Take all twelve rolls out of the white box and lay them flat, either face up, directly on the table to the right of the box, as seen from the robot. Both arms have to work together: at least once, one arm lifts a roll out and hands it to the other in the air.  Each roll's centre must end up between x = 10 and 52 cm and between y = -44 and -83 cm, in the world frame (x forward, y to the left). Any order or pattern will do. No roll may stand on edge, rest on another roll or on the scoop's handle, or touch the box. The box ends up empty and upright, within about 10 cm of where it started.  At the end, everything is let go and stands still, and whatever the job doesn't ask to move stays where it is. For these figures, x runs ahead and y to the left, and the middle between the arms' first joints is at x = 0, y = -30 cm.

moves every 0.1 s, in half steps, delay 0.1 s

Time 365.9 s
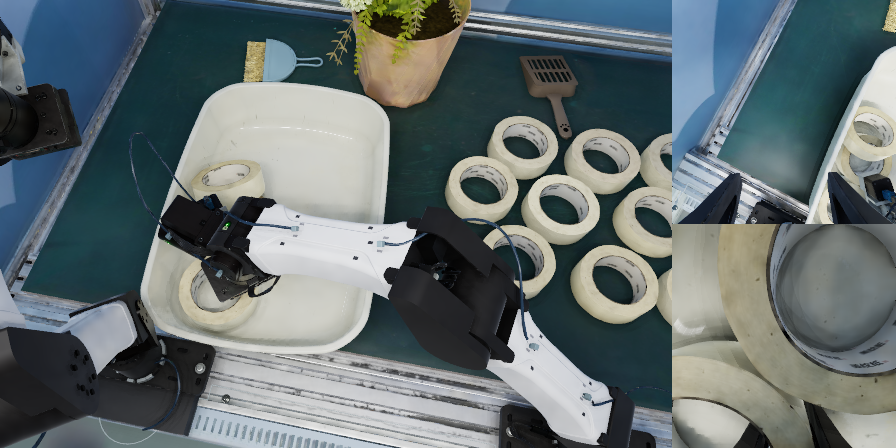C561 R464686326486596526585498552024 L411626349486588545595499530063

R493396507 L555514565484526483500
R500394508 L561520564484526481500
R509406506500502502490 L561518552486522482500
R527418515 L566514546486520482500
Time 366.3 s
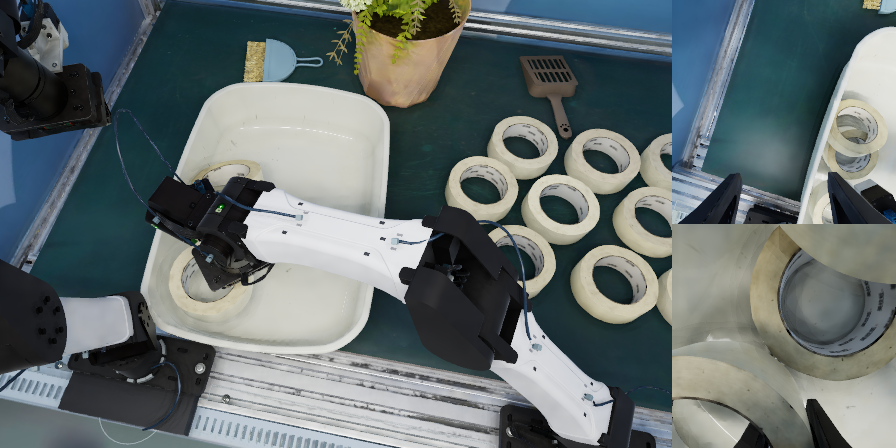C561 R463673327485595527585499552024 L419631360499593536599495516063

R542428527500504500490 L570518546484520483500
R551434535500506500490 L572522545482522483500
R562438545500508500490 L575528539481520483500
R570450548498508500490 L576528534481520483500
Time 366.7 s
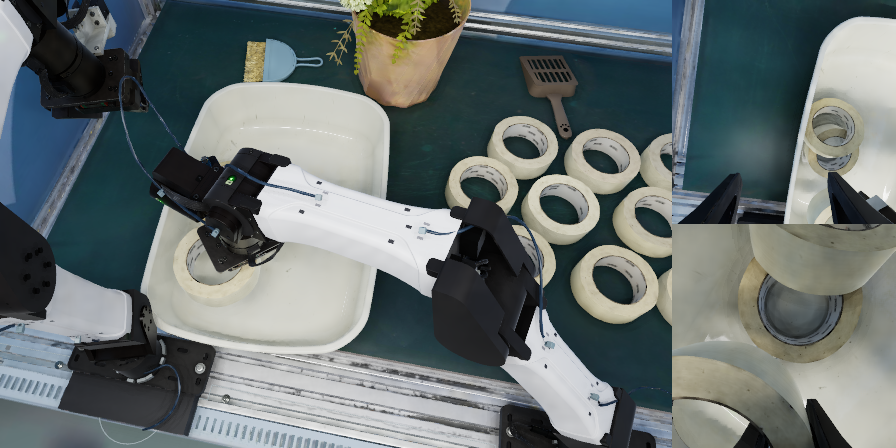C561 R469665332486595528587499549024 L429635368509596527599490505063

R578460544498508498490 L579530530479520484500
R557472530 L559522519483514487500
R554470528496504501490 L560524513483514487500
R556468528496502503490 L565526512481514487500
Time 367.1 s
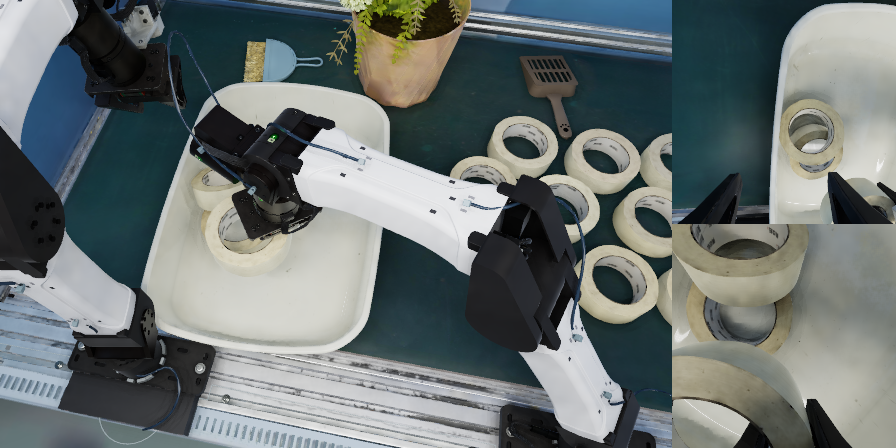C561 R480661340489595529590497543024 L439640373516597518599485496063

R569466530496504501490 L578532516479516488500
R553468522 L565528510482514489500
R558466526499504504490 L562532502480512490500
R563472521498504502490 L564530502480512490500
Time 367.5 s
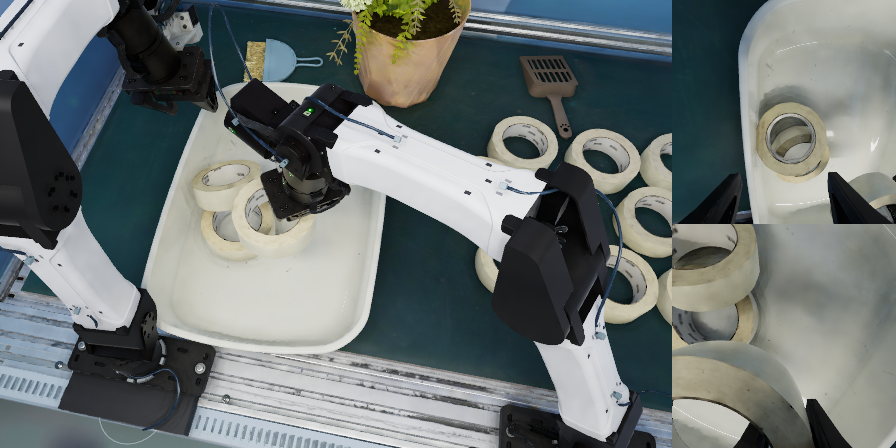C561 R490657345491596528592497539024 L449646376520598509597481488063

R574472523496504503490 L574538506478514490500
R550470519 L563532498480512492500
R557470520499504504490 L553534488482508493500
R562474515499504504490 L546532483484506493500
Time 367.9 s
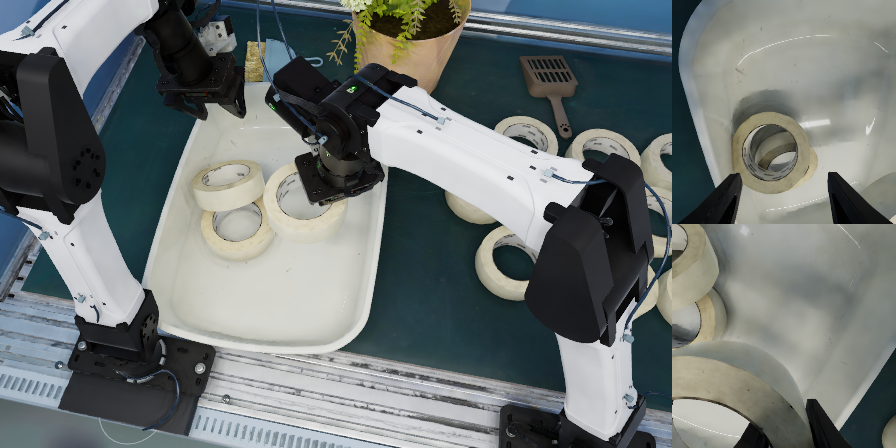C561 R501654349493596528594496535024 L459652377523597500596478482063

R574476512496504503490 L548540483484506493500
R552476508 L539540482485506495500
R557476511499504504490 L528540478485502495500
R564480504499504504490 L516532479487500496500
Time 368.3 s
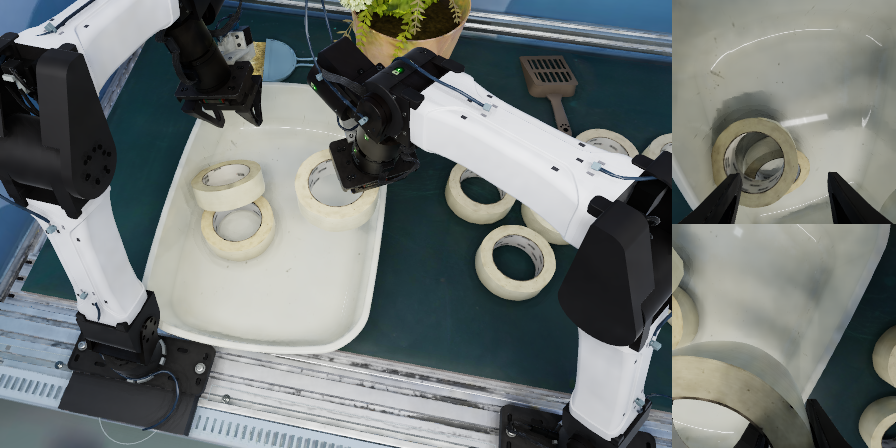C561 R511652351495596528595496532024 L464655377524597497595476479063

R577482499497506505490 L514530479489500496500
R555480502499504506490 L513524481491500498500
R556478506501504506490 L511518484491498498500
R559482501499504504490 L511512484491498498500
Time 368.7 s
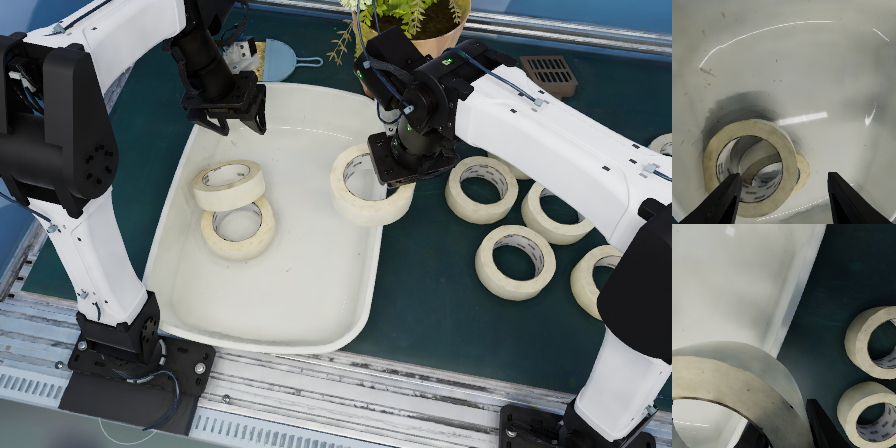C561 R525649352496596528597496526024 L465659376524597495595475480063

R572486494497504505490 L507508484491498498500
R554486496499504504490 L507508482491500498500
R560486493499504504490 L507508482491500498500
R561488486499504504490 L507508482491500498500
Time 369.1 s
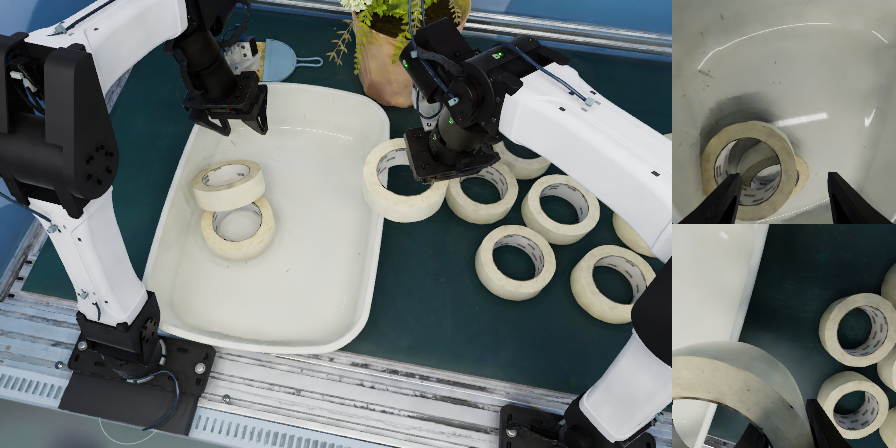C561 R536648351498596527598496521024 L465659376524597496595475480063

R574492480497506505490 L507508482491500498500
R557490489499504504490 L507508482491500498500
R557490487499504504490 L507508482489500498500
R557496479499504504490 L505506485491500498500
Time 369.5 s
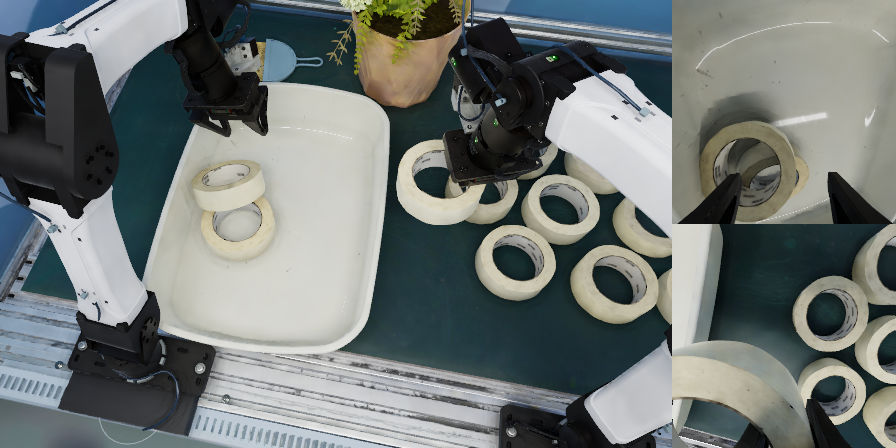C561 R548647349499596527599496516024 L465659375525597495595475480063

R569500468497506505490 L502504487493500497500
R553496480499504504490 L500504488494500499500
R551496478501504504490 L500504488494500499500
R551502470499504504490 L500502490
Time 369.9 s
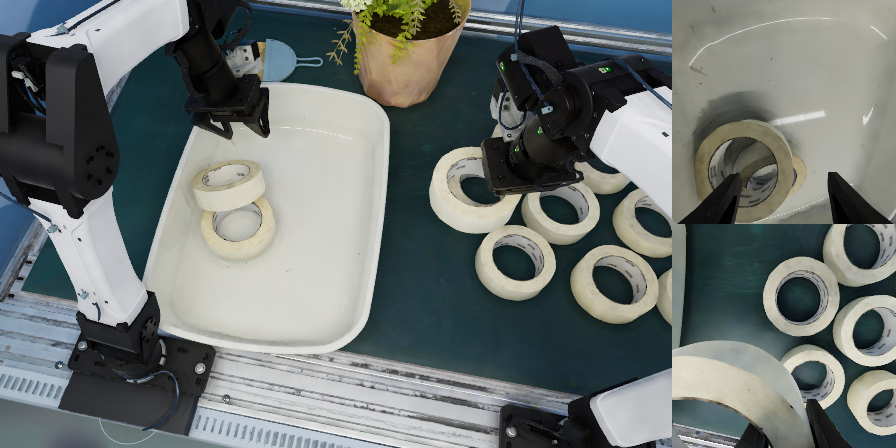C561 R559646345501596527599496510024 L466659375525597494595474480063

R563508457497506505490 L500502492
R548502473499506504490 L500502492
R545504469499504504490 L500502490
R545510461499504504490 L500502492
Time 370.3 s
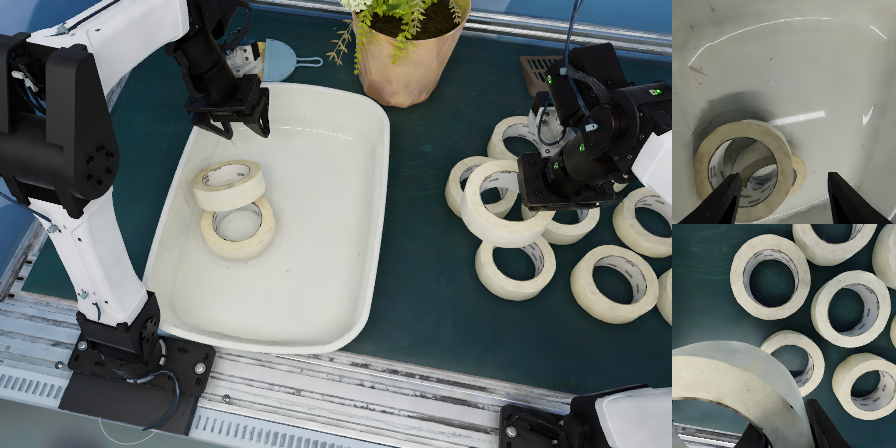C561 R569647339503596527600496505024 L466659375525597494594474480063

R555516449497508505490 L500502492
R542508463499506506490 L500502492
R538510466501506506490 L500502492
R540518462499506506490 L500502492
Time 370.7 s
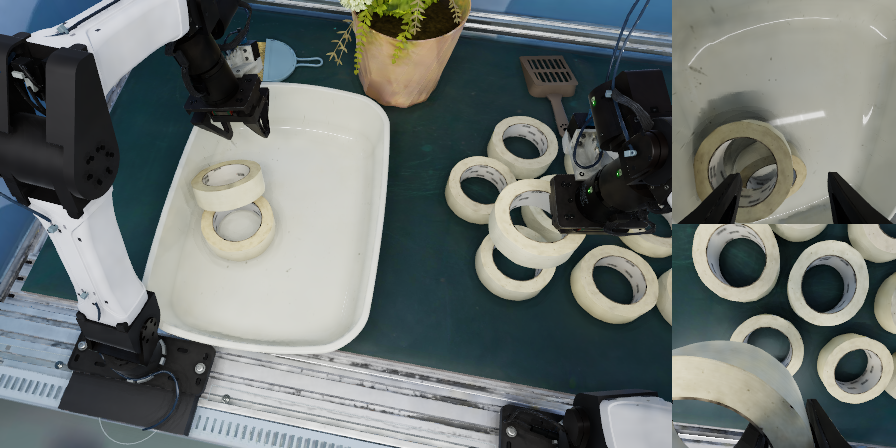C561 R578649332505596526600496498024 L466659375525597494594474480063

R550524452497508507490 L498502492
R535514469499506506490 L498502492
R536512477499506506490 L499502496
R545516479499508506490 L499502496
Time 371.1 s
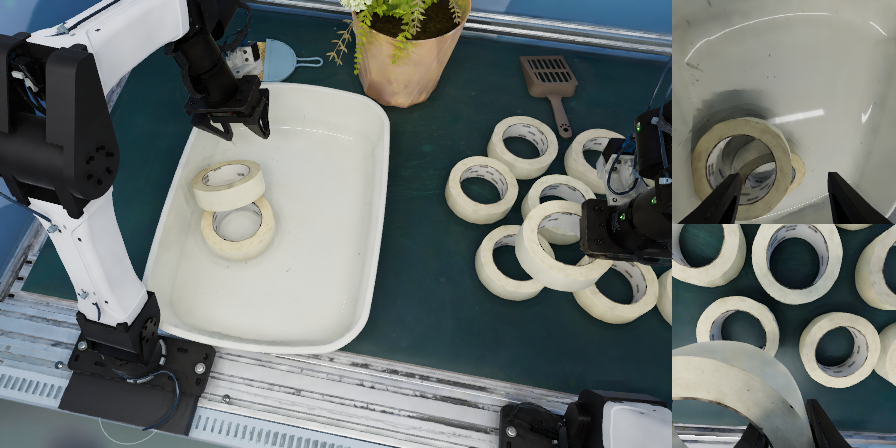C561 R587652324506597525599496491024 L466659374526596493594473481063

R562522472500514508490
R570520470501518506490
R567518475503516507490
R565516477505514507490
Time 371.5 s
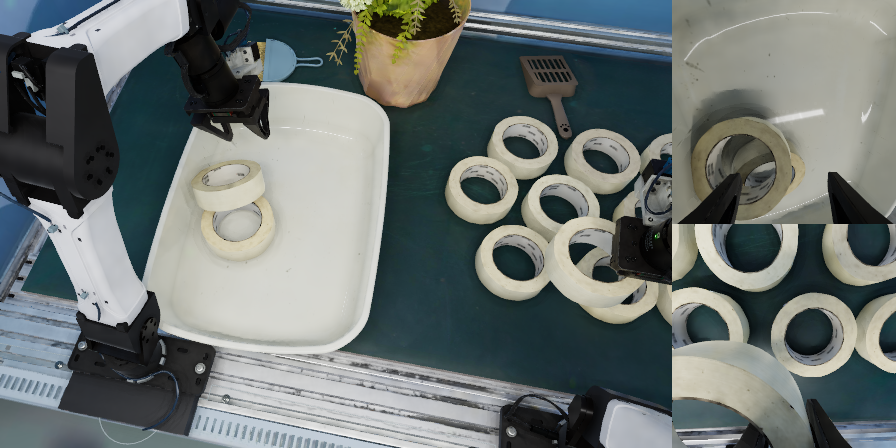C561 R598655318509597522597496478024 L466659374526596493594473481063

R542512488505506507490
R539512482507506505490
R543512478507508505490
R554516465507514505490
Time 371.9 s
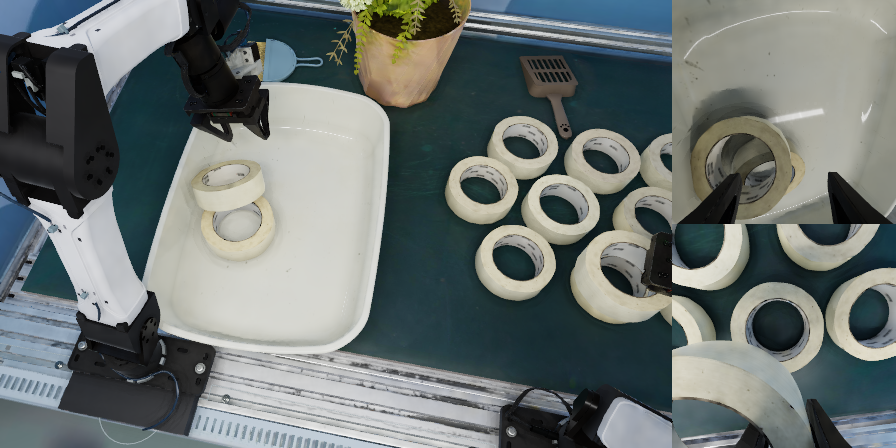C561 R609658312511597522594497466024 L466659374526596492594473481063

R543510478505510505490
R536512475507508505490
R536512467509510504490
R546518453509516504490
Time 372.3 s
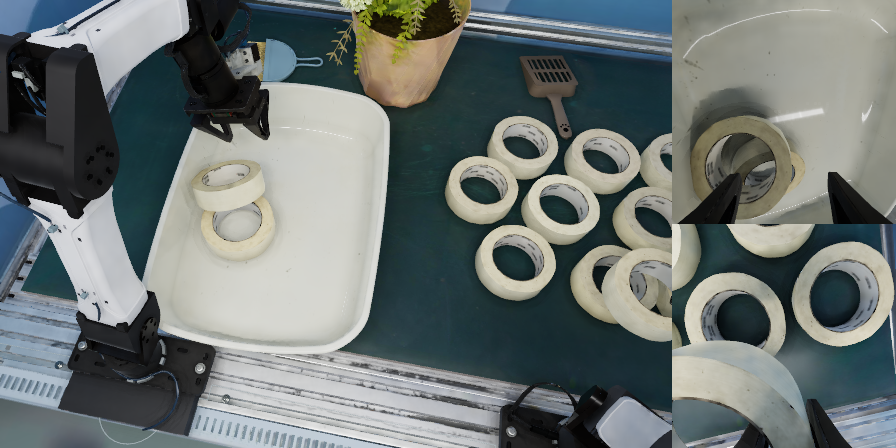C561 R618660305514597521589497455024 L466659374526596492594473481063

R532512467507510505490
R529514470509506502490
R526520466511506502490
R530526454511512504490
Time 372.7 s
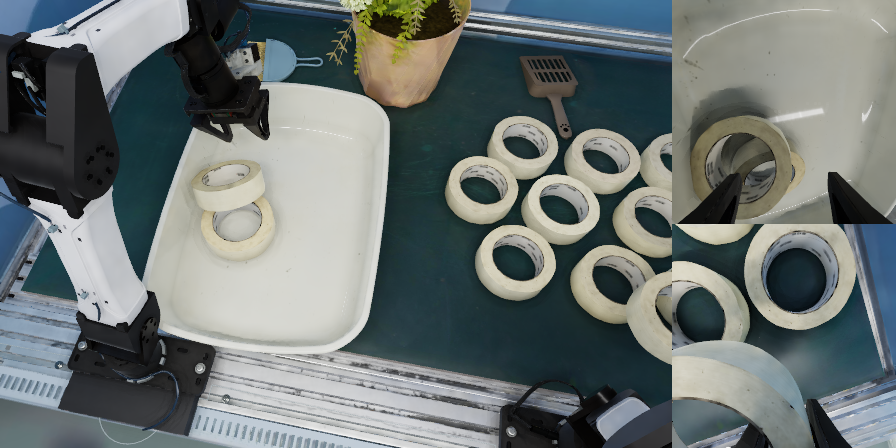C561 R625663296516597520583497445024 L466660374526596492594473481063

R523516471509506502490
R514520489510500500490
R508526500511498502490
R506534497509500504490
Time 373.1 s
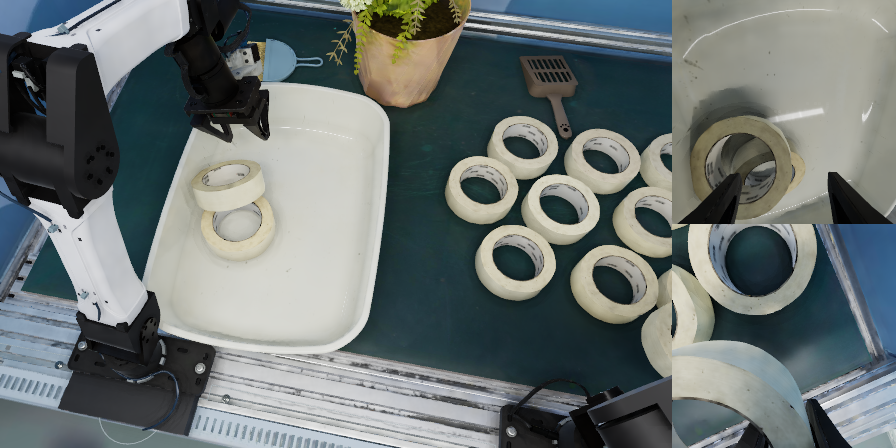C561 R628667289518596519580497440024 L466660374526596492594473481063

R508526498509500502490
R509522502511498502490
R505516507511498502490
R504516509509498504490
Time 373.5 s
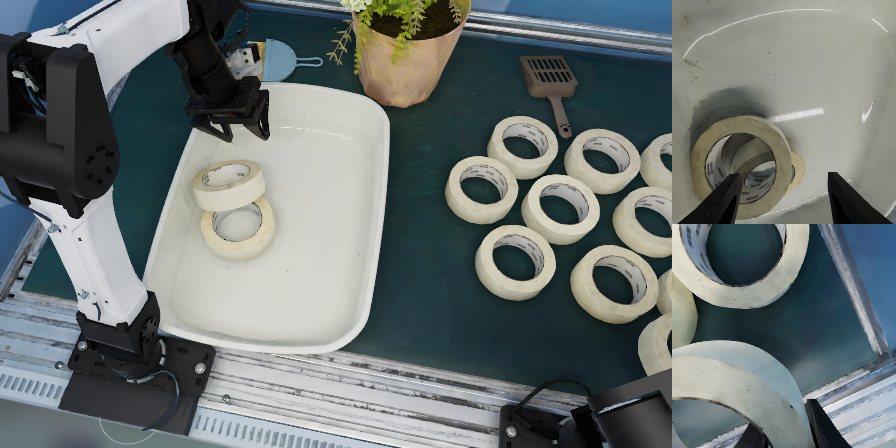C561 R629671287520596519578496437024 L466660374526596492594473481063

R501518514509496504490
R499522515509496504490
R496522513509496506490
R498516513509496504490
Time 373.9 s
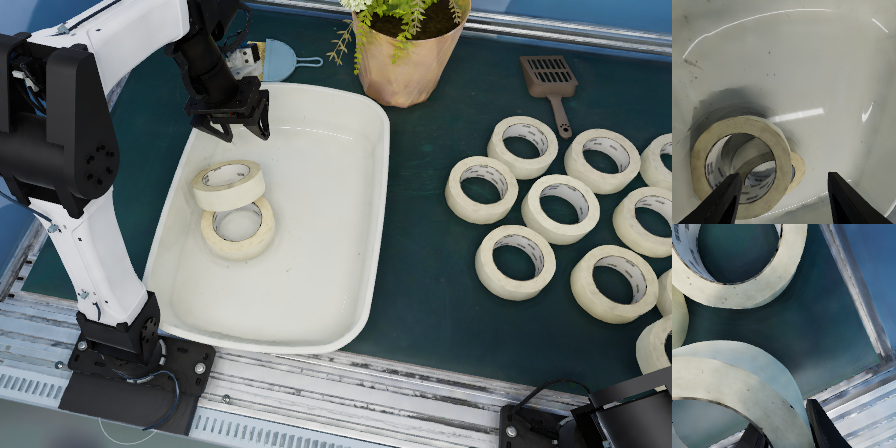C561 R629673287520596519578496438024 L466660374526596492594473481063

R498510513509498504490
R499506515509498504490
R498504513507498507490
R496504513507498507490
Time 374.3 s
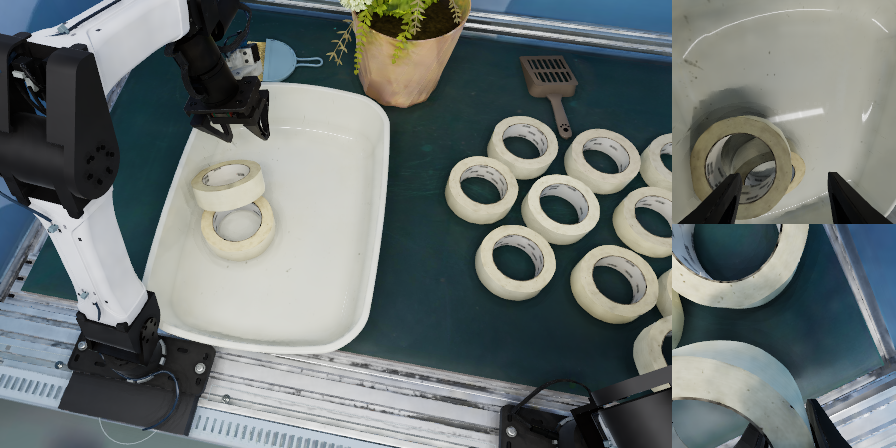C561 R629674287520596520578496438024 L466660374526596492594473481063

R496504513507498507490
R496502513507498507490
R496502513507498507490
R496502513507498507490
R496502513507498507490
R498502513507498507490
R498502513507498507490
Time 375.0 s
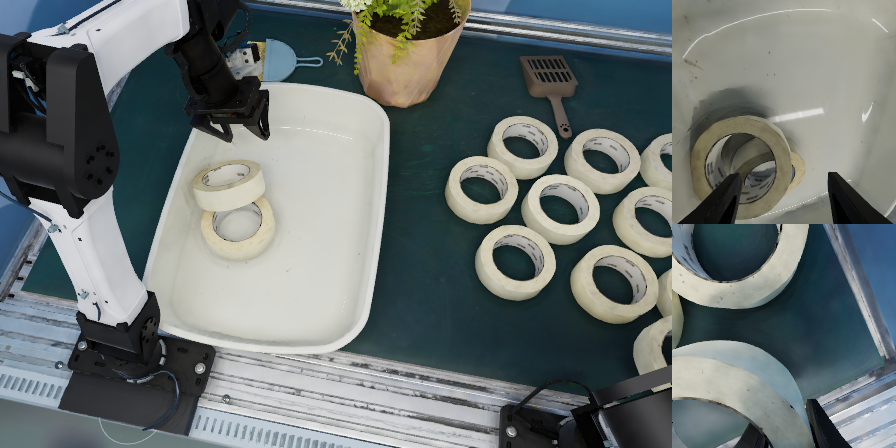C561 R629675287520596520578497438024 L466660374526596492594473481063

R498500511507498505490
R500496510507498503490
R500496510507498503490
R500496510507498503490
R500496510507498503490
R500496510506498501490
R500496510506498501490
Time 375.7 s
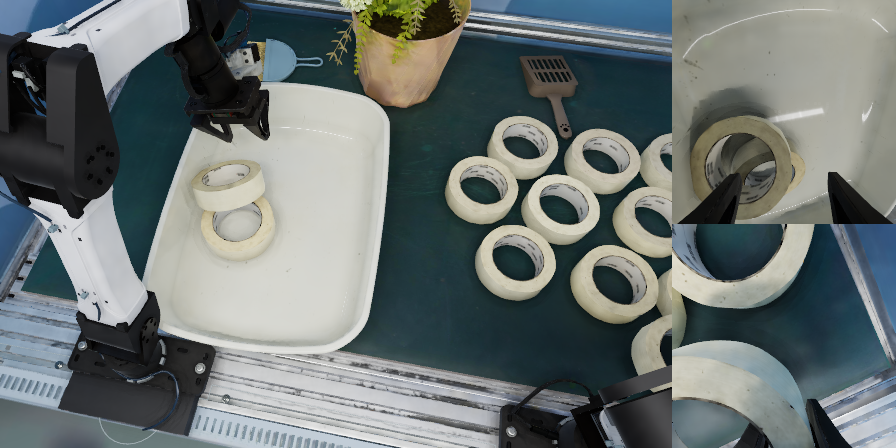C561 R629675287518596521579498438024 L466660374526596492594473481063

R502498508
R502498508
R501498506
R501498506
R501498506
R501498506
R501498506
R499504506
R499510506
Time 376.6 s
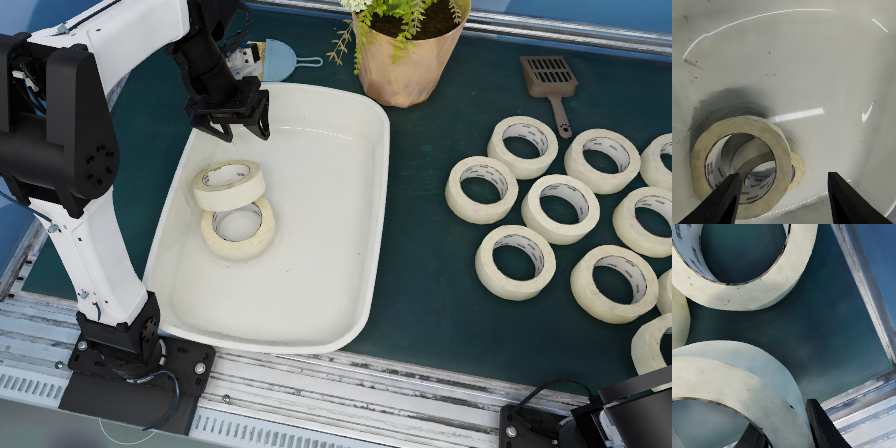C561 R629675288518596522579499438024 L466660374526596492594473481063

R499514506
R497522505498500502490
R497524505
R496524503
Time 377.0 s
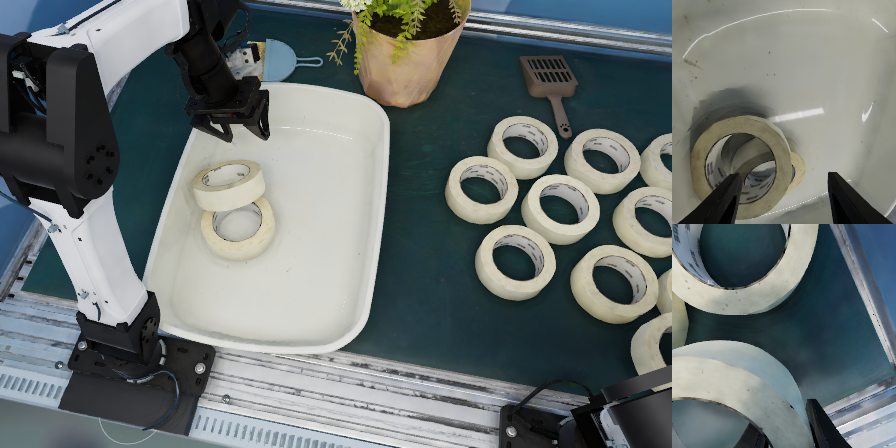C561 R629677288518596523579499439024 L466660374526596492594473481063

R496522503
R498522500
R498522500
R498524500
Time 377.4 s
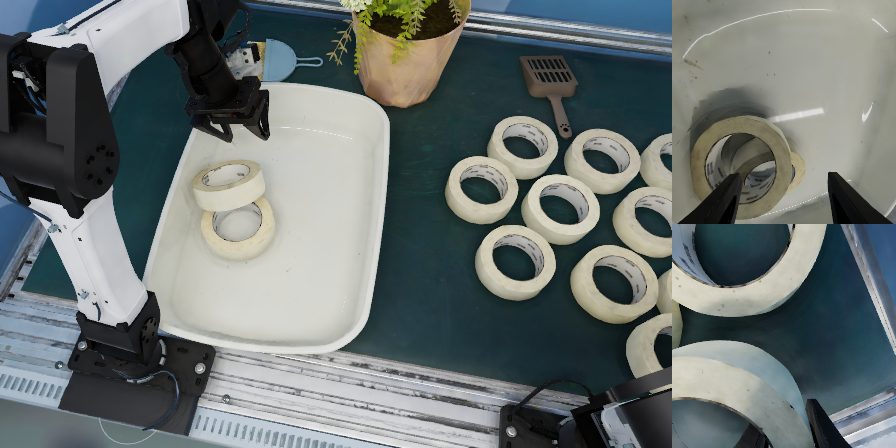C561 R629679289518596523579499439024 L466660374526596492594473481063

R498522500
R498522500
R498522500
R498524498
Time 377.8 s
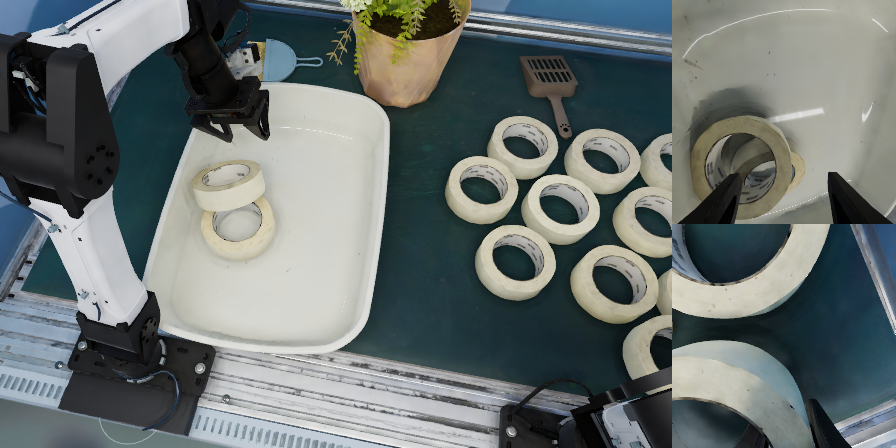C561 R629682289518596523579499439024 L466660374526596492594473481063

R498524498
R498524498
R498522498
R498524498
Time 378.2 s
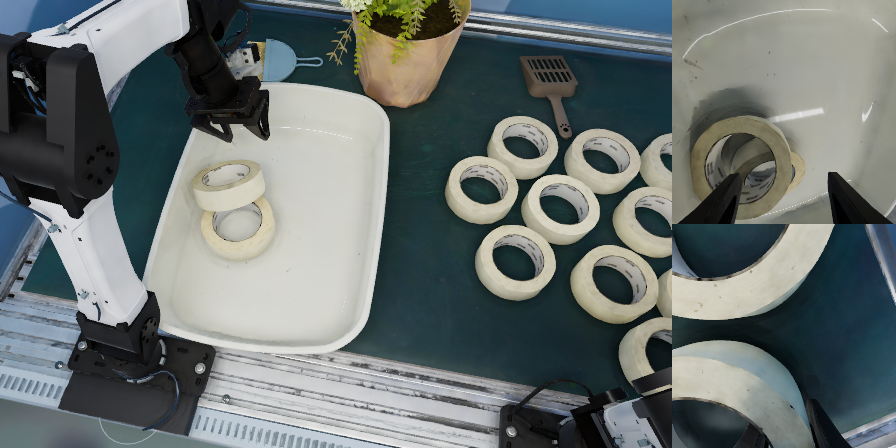C561 R629685289518596523579499439024 L466660374526596492594473481063

R496522499
R496522499
R496522499
R500500500500500500490
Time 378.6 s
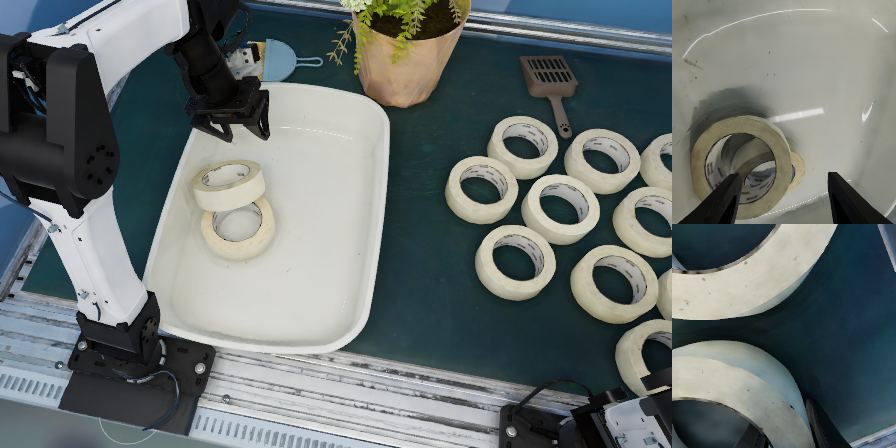C561 R629687289518596523579500439024 L466660374526596492594473481063

hold
R500500498
R500500500
R498500500 L500504500
L502510498
L505520493
L506526491500500502500
L510528490
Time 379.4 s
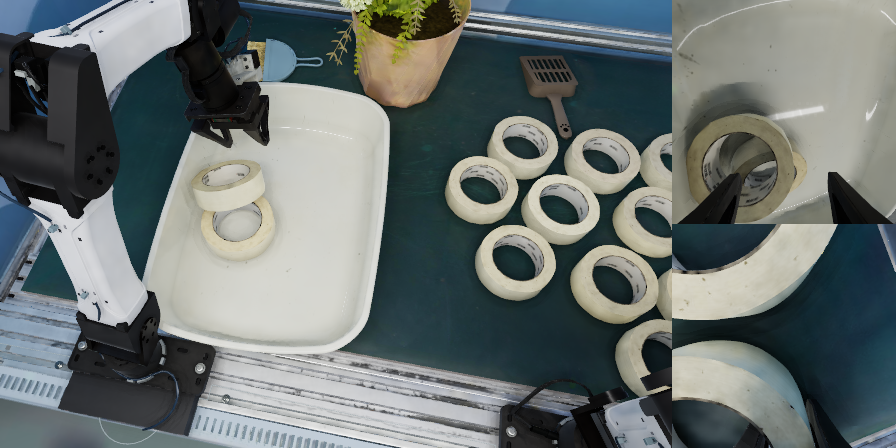C561 R629687289518596523579499439024 L466662372525596490595473481063

L511526492506500501500
L509526494508500500500
L509522496510500500500
L508516500512500500500
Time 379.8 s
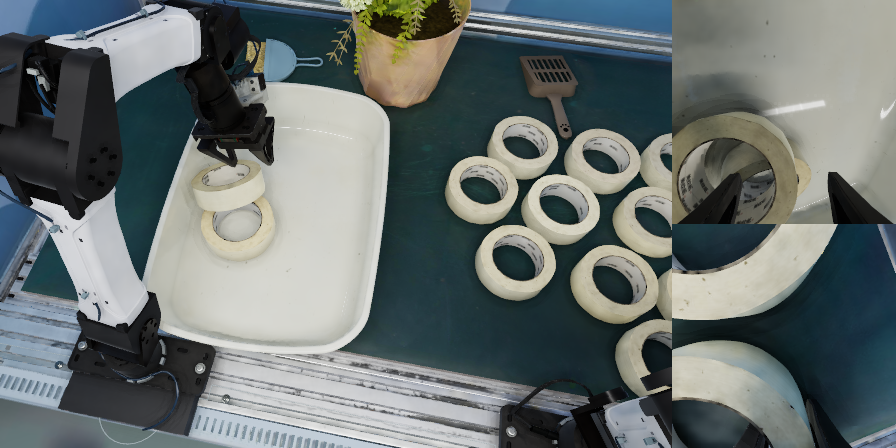C561 R629687289518596523579499439024 L467670367524596485595474482063

L509510502514500499500
L507500507514498499500
L506496509516498499500
L504494509516498499500
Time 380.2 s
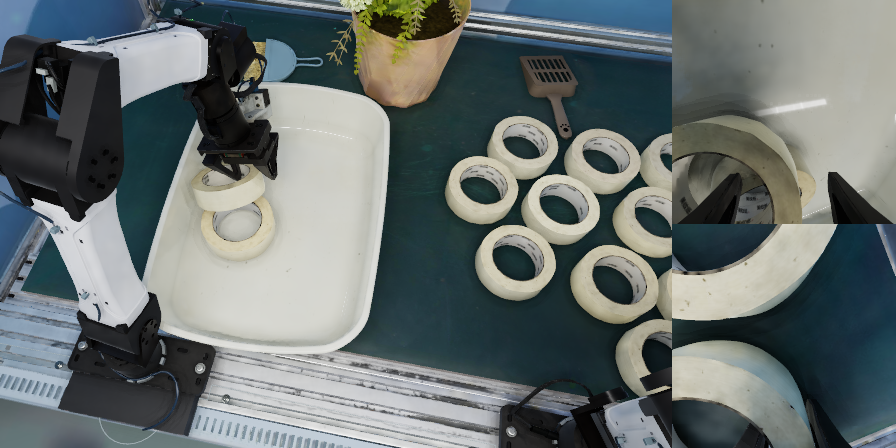C561 R629686289518596523579499439024 L468675365523596485595474481063

L503494507514500499500
L503494507512500500500
L503494507512500500500
L503494507512500500500
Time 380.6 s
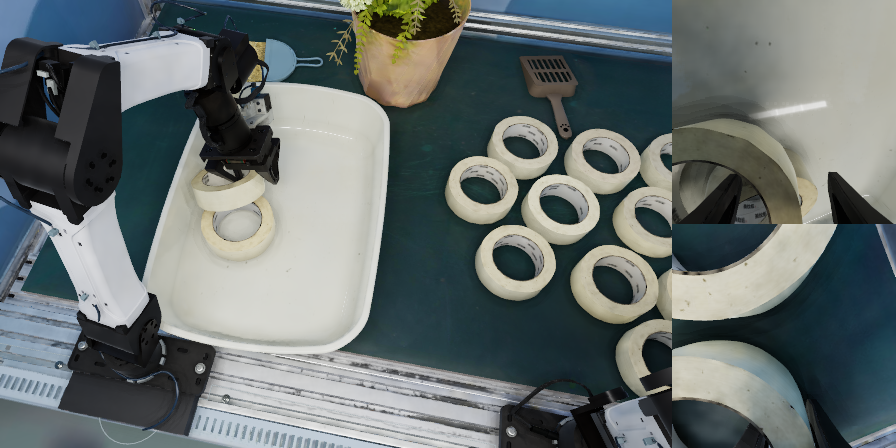C561 R629686289518596523579499439024 L468677364524596486595474481063

L502490508512498500500
L502484512512498500500
L501480514512500500500
L501480514512500500500
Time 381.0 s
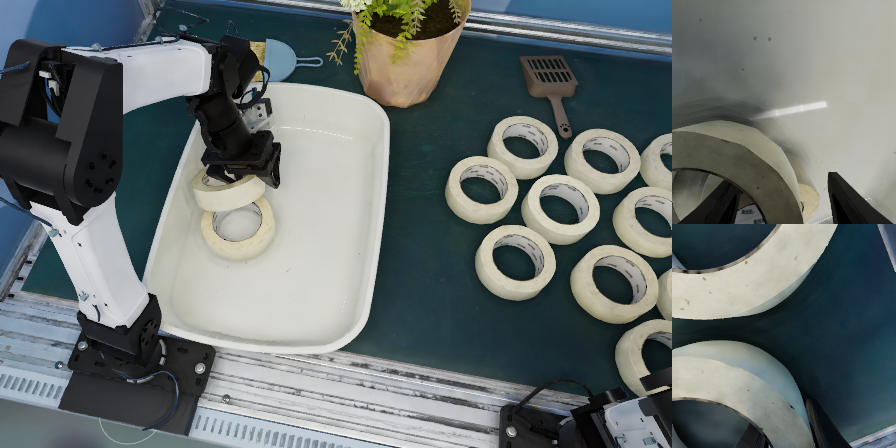C561 R629687289518596523579499439024 L469678363524596487595474482063

L500480512510500500500
L500480512510500500500
L500480512510500500500
L500480512510500500500
L500480512510500500500
L500482512510500500500
L500488510508500500500
L500494508
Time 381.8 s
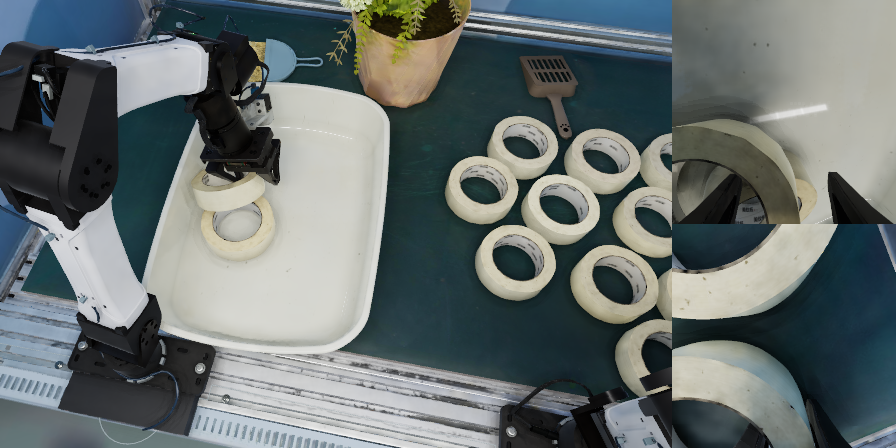C561 R629687289518596523579499439024 L469676364524597490595474481063

L499498506
L499498504
L501498504
L501498504
L501498504
L499498506
L499498504
L499498504
L499498504
L499498504
L501498504
L501498504
hold
L500498502502500500460
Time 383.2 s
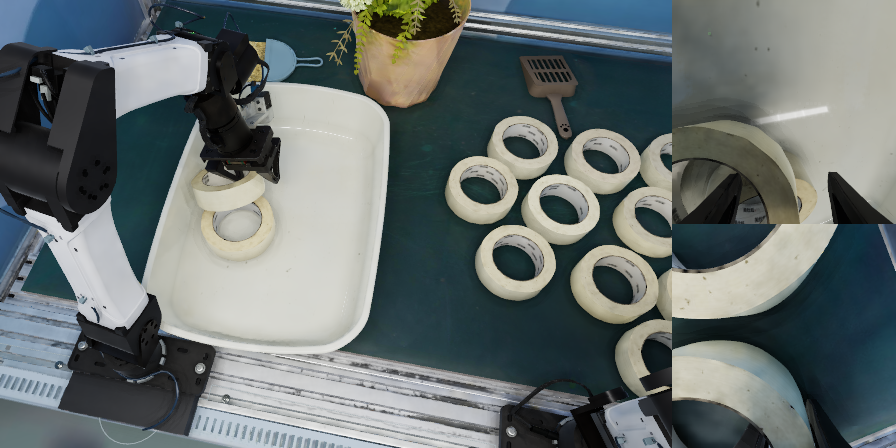C561 R629687289518596523579499439024 L469676365524597491595475480063

L500498502502500500460
L500498502500500500460
L502500502500500498475
L503502504502502498478
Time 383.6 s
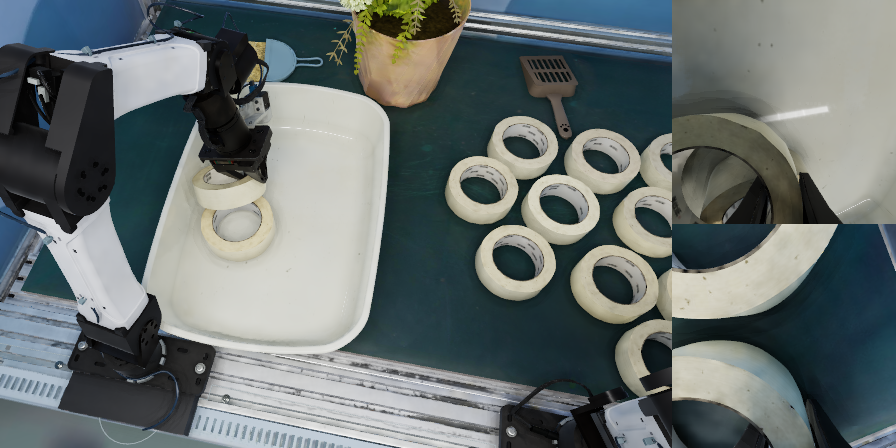C561 R629687289518596523579499439024 L468675365523597492595476481023

L503502504500502498478
L502502500500502498478
hold
hold
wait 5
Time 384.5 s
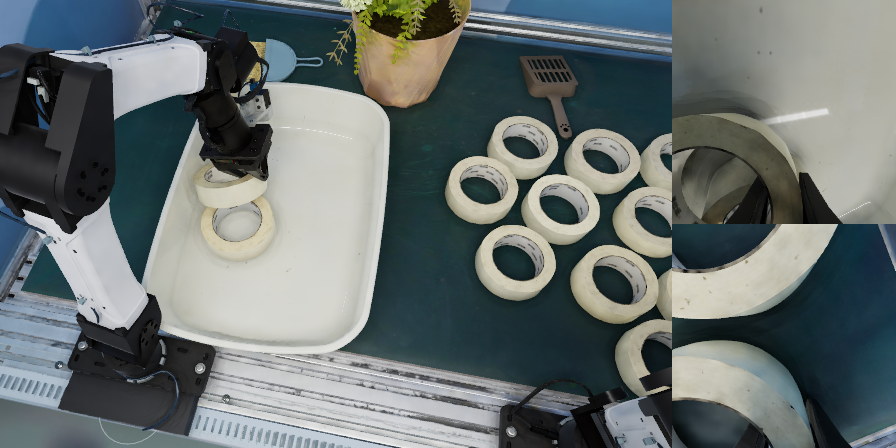C561 R629687289518596523579499439024 L468675365524597492595475481023

hold
hold
hold
hold
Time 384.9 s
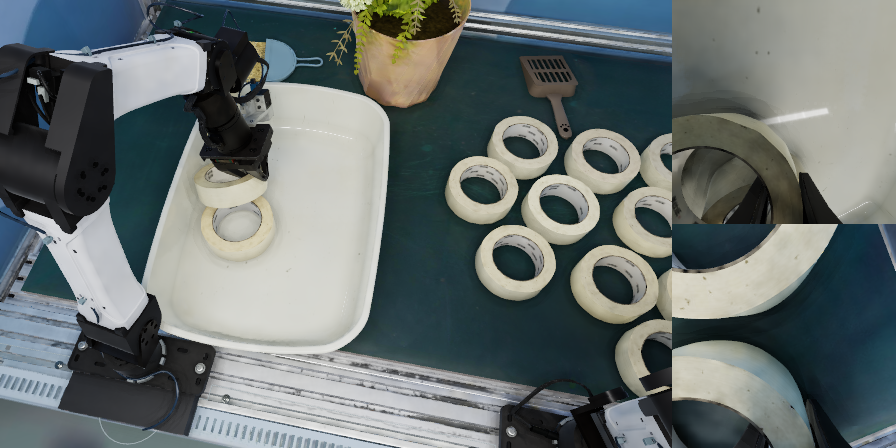C561 R629687289518596523579499439024 L469675365524597492595475480023

hold
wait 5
R500500500500500500517 L500492500
R500500500500500500517 L500482502
R502494500500500500515 L500456502
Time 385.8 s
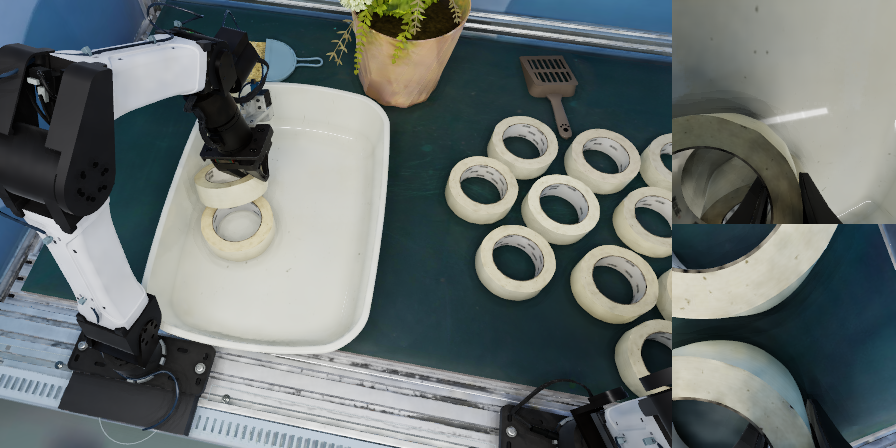C561 R629687289518596523579500439031 L469675365524597492595475480023

R504488499 L501428506
R506466501 L506402509504498499490
R513446502 L507392503506496497490
R515420503 L516394497511490492490
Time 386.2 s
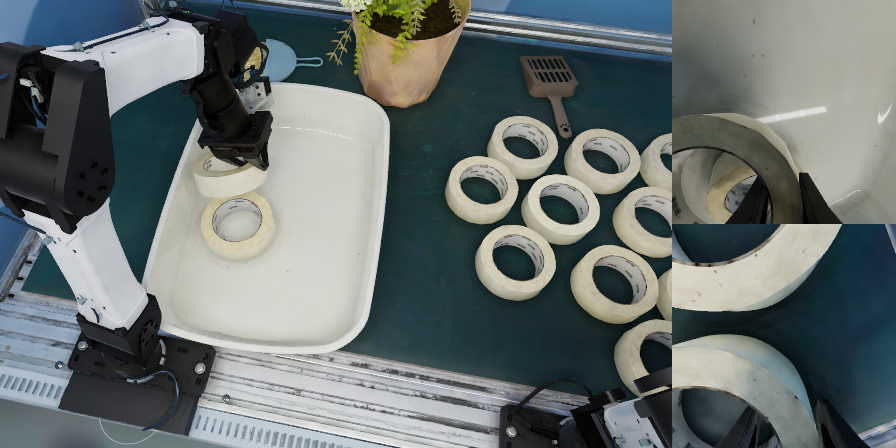C561 R629683289518596523579500439039 L469666367524597492595475480023

R506412501 L529398492513484485490
R483416509507500507500 L548402497520478476490
R467426517514498512500 L560404505525472469490
R447436532526496519500 L567400512529468460490
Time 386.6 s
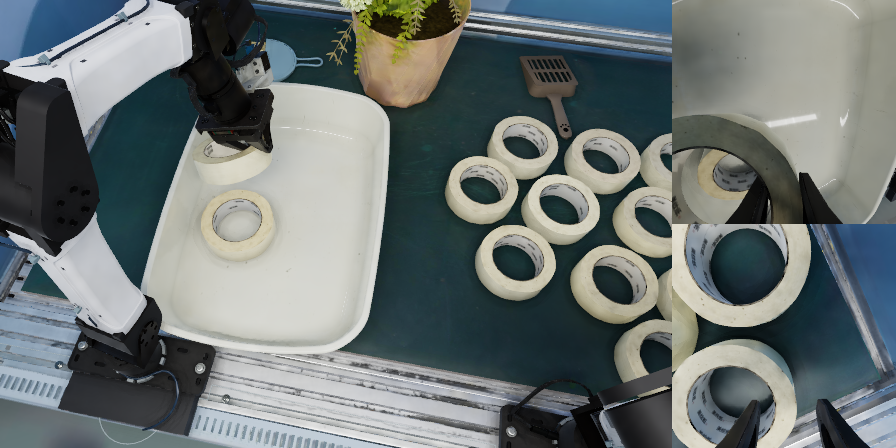C561 R630669291520594527580500440039 L475653365532595501594469484023

R438440548535496524500 L572400513530468456490
R432436560542496527500 L571400507525470450490
R429432566546494528500 L573394507525472448490
R427424567550494529500 L571386501522474445490
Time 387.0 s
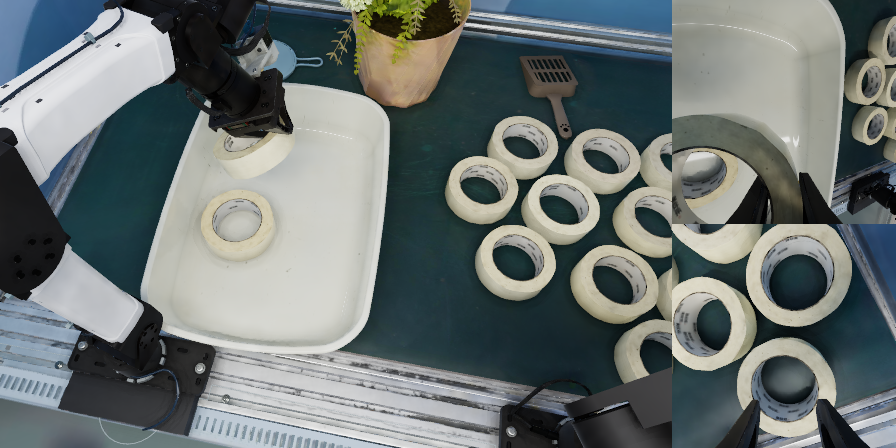C561 R622662296511590541580517442039 L483642364546587516589455491023

R425418563551494531500 L570378495521478441490
R422414560551494531500 L573380498519482437490
R419410558551492533500 L578386503518484435490
R425412555549492533500 L589406520515490438490
